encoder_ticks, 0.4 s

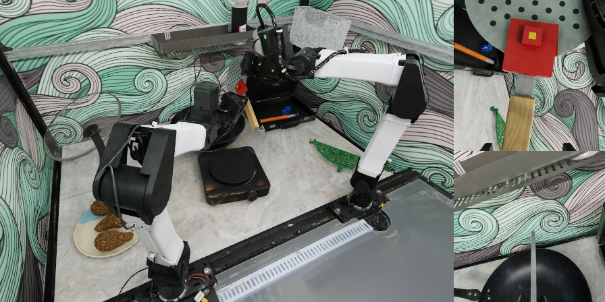R joints 36 88 82 -15 29 32, 427 -105 347, 95 7 -30, -3 -94 -33, 4. L joints -40 84 53 20 18 -64, 316 -37 270, 50 -85 -17, -25 -33 91, 47. Camera -291 292 665, 70 -32 -64, -42 -91 -1
2452,3048,2976,1880,2381,2409,4,1588,2999,2652,2272,2256,1325,47

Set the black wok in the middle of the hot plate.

2403,2951,2980,1749,2258,2376,0,1640,3013,2717,2113,2270,1365,46
